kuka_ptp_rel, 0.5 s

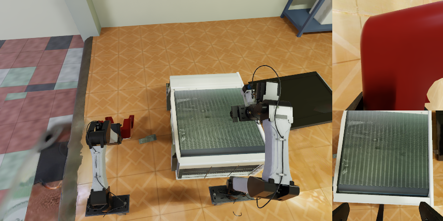R joints -12 76 99 -83 -7 -12, 274 -349 653, 51 1 -86, 2 -100 0, 92. L joints 0 152 70 26 -16 -90, 479 356 149, 54 28 -80, 83 0 56, 54. Camera -130 10 1319, 56 -3 -83, -8 -100 -2

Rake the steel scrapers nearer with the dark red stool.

L: PTP_REL {A1 -0.04, A2 -3.23, A3 -14.56, A4 10.98, A5 -0.94, A6 -1.42}
L: GRIP(14.8)
